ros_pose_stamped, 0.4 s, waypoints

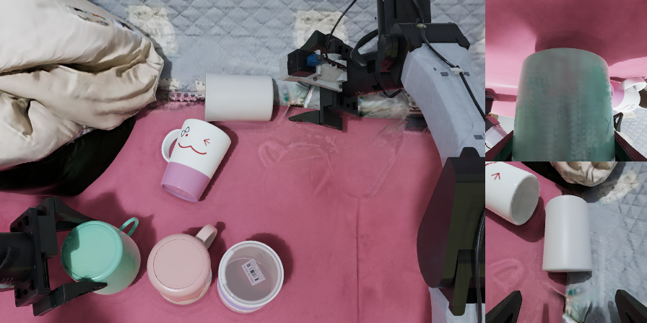R 506 -68 97, 10 78 -62, 95 10 28, 91. L 217 181 127, 25 -67 -70, 94 33 1, 80. Camera 108 -23 744, 38 4 -92, 9 -100 0
right_pose: {position: {x: 0.5062, y: -0.0679, z: 0.0972}, orientation: {x: -0.557, y: -0.706, z: -0.375, w: 0.223}}
right_gripper: {position: 0.0914}
left_pose: {position: {x: 0.2172, y: 0.1810, z: 0.1269}, orientation: {x: 0.533, y: 0.751, z: -0.219, w: 0.321}}
left_gripper: {position: 0.0799}

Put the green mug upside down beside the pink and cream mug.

right_pose: {position: {x: 0.5062, y: -0.0679, z: 0.0975}, orientation: {x: -0.557, y: -0.706, z: -0.375, w: 0.223}}
right_gripper: {position: 0.0922}
left_pose: {position: {x: 0.2123, y: 0.1795, z: 0.1239}, orientation: {x: 0.528, y: 0.755, z: -0.225, w: 0.317}}
left_gripper: {position: 0.0389}
